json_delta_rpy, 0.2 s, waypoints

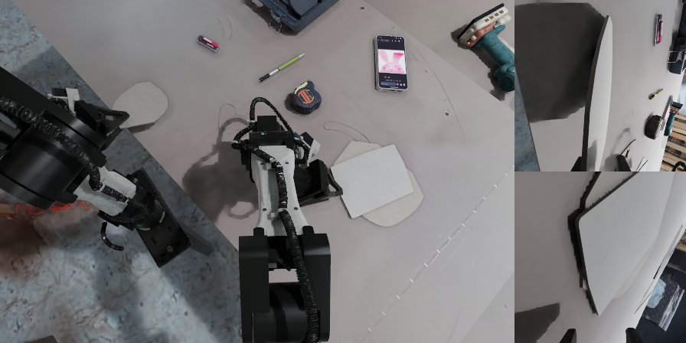R 337 42 40, 60 -53 -60, 56 -26 79, 34. L 61 422 77, 78 17 -61, 60 10 79, 20. Camera 112 -8 699, 18 26 -95, 82 -58 0

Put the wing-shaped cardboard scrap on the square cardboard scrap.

{"right": {"position": {"x": 4.4, "y": -138.4, "z": 82.7}, "rotation": {"roll": 32.2, "pitch": 11.0, "yaw": -10.7}, "grip": 0.63}, "left": {"position": {"x": 6.5, "y": 1.9, "z": 10.7}, "rotation": {"roll": -2.5, "pitch": -2.7, "yaw": 1.8}, "grip": 0.03}}
